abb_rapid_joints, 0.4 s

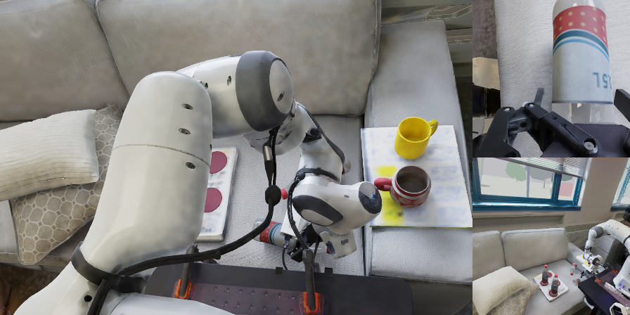R joints -1 79 -15 -107 90 131 6, 345 -44 29, -2 58 -82, 97 -18 -15, 84. Camera 0 -212 1069, 48 30 -82, 15 -95 -26
MoveAbsJ [-0.6,78.8,-15.5,-107.0,90.4,130.7,5.6], vmax, fine, tool0;
g_MoveTo 84.1;

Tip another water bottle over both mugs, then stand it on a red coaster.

MoveAbsJ [-0.6,78.5,-15.7,-107.3,90.2,130.4,5.9], vmax, fine, tool0;
